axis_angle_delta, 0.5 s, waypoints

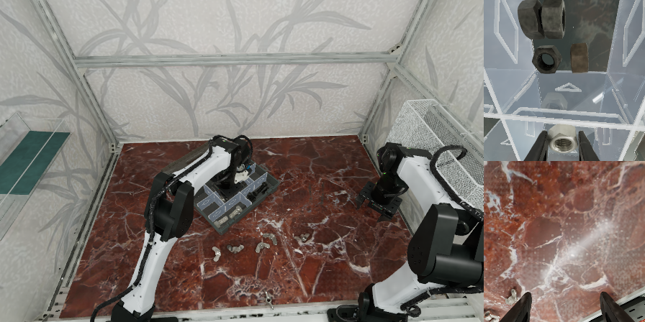R 266 -373 123, -1 1 -100, -70 -72 0, 59. L 403 78 45, 5 11 -99, -76 -64 -11, 24. Camera -120 36 816, 67 -3 -74, -5 -100 0

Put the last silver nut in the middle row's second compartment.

right position: 0.0 0.0 0.0; gripper: 6.0
left position: 0.5 -0.3 -0.8; rotation: -0.53 -0.81 -0.24 2.1; gripper: 0.0
